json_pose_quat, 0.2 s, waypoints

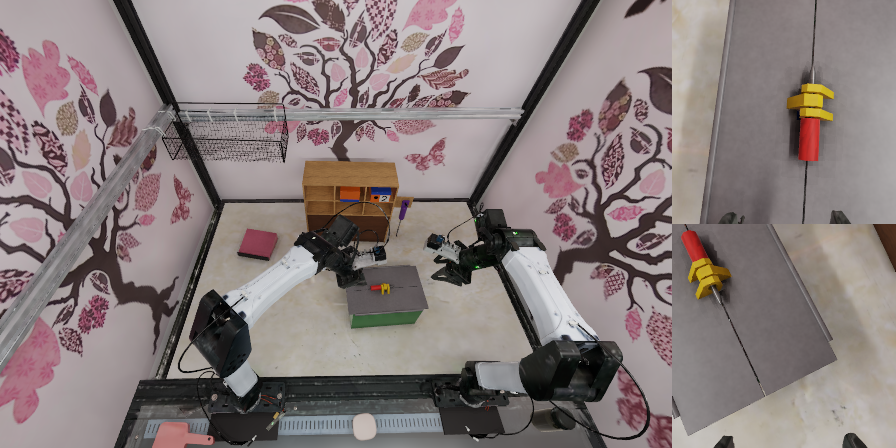R 274 -228 216, 24 50 -83, 92 -38 4, 52. L 268 -13 194, 10 -57 -81, -99 -13 -3, 44. Camera -112 77 890, 64 -2 -77, -2 -100 1
{"right": {"position": [0.274, -0.228, 0.216], "rotation": [0.146, -0.792, -0.537, -0.250], "gripper": 0.052}, "left": {"position": [0.268, -0.013, 0.194], "rotation": [0.189, 0.712, -0.633, 0.239], "gripper": 0.044}}

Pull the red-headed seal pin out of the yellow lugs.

{"right": {"position": [0.261, -0.224, 0.224], "rotation": [0.168, -0.786, -0.541, -0.247]}, "left": {"position": [0.261, -0.035, 0.173], "rotation": [0.204, 0.700, -0.649, 0.220], "gripper": 0.039}}
